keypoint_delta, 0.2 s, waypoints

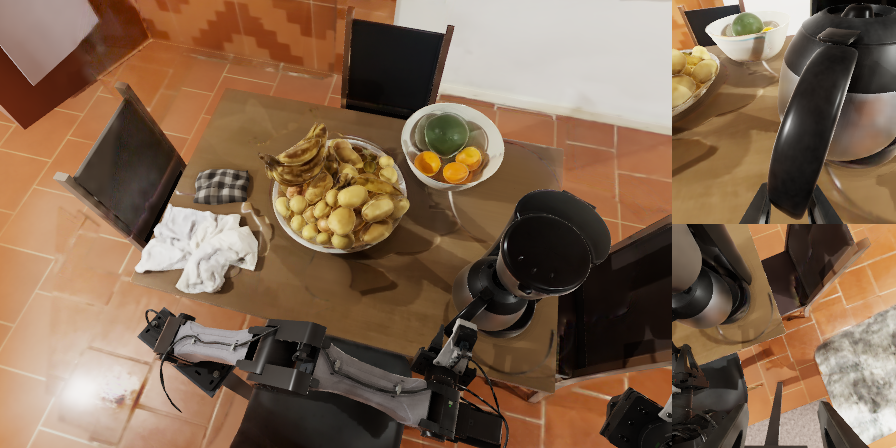R 392 620 41, 27 88 40, 82 1 -57, 52. L 217 839 203, 32 37 87, 93 7 -37, 26. Camera 934, 0 89 47, 100 0 0

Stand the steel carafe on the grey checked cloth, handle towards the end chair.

R500500500496500503504500498 L502506500474497511523500491
